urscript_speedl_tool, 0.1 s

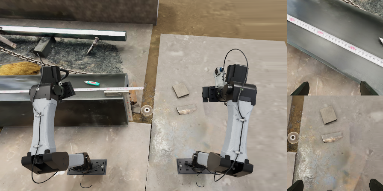R 309 678 389, 0 88 47, 100 0 1, 92. L -424 697 423, -32 83 46, 88 8 47, 72. Camera 1091, -2 87 50, 100 3 0

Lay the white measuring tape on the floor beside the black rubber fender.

speedl(in_tool([0.000, 0.000, 0.000, 0.00, 0.00, 0.00]), a=5) # right
rq_move(0) # right
speedl(in_tool([0.038, -0.021, 0.056, 0.44, 0.06, -0.53]), a=5) # left
rq_move(75) # left
